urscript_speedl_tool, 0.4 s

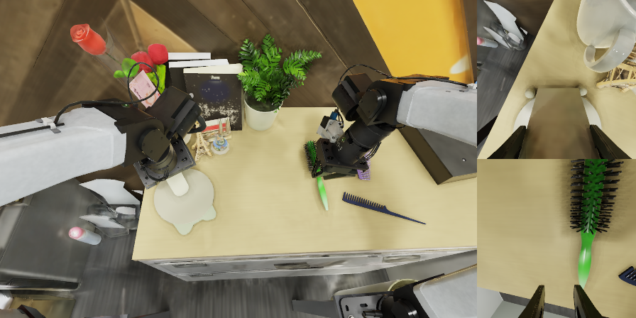R 213 480 254, -22 97 -6, 98 22 -1, 30. L -145 473 262, -11 94 33, 86 -7 50, 64. Camera 556, 3 85 52, 100 -3 0

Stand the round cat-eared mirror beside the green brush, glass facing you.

speedl(in_tool([-0.013, -0.003, -0.034, 0.32, -0.07, 0.16]), a=5) # right
rq_move(121) # right
speedl(in_tool([0.012, 0.027, -0.069, -0.05, -0.08, -0.02]), a=5) # left
rq_move(193) # left
